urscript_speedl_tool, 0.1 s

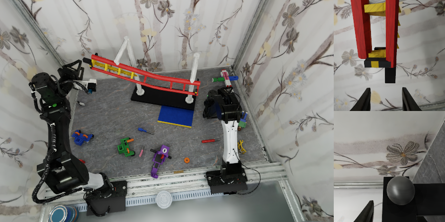R 381 893 668, 82 0 57, 0 100 0, 43. L -390 547 552, 30 4 95, -25 97 4, 42. Camera 961, -2 86 51, 100 2 0

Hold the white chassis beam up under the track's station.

speedl(in_tool([0.000, 0.000, 0.000, 0.00, 0.00, 0.00]), a=5) # right
rq_move(144) # right
speedl(in_tool([0.000, 0.000, 0.000, 0.00, 0.00, 0.00]), a=5) # left
rq_move(142) # left
